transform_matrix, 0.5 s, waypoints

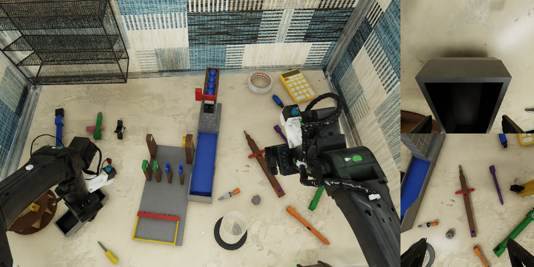R 296 -267 207, 49 7 -87, 14 -99 0, 94. L 235 290 40, -18 18 -97, -71 -71 0, 81. Camera 19 -46 827, 49 -2 -87, -5 -100 -1
right matrix: 0.858 0.141 0.495 0.296 0.124 -0.990 0.067 -0.267 0.499 0.003 -0.866 0.207; gripper: 0.094
left matrix: 0.685 -0.705 -0.185 0.235 -0.682 -0.709 0.178 0.290 -0.256 0.004 -0.967 0.040; gripper: 0.081

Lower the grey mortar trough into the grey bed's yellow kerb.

right matrix: 0.857 0.137 0.497 0.295 0.122 -0.991 0.063 -0.268 0.501 0.007 -0.865 0.206
left matrix: 0.690 -0.699 -0.187 0.231 -0.673 -0.715 0.187 0.295 -0.265 -0.003 -0.964 0.031; gripper: 0.080
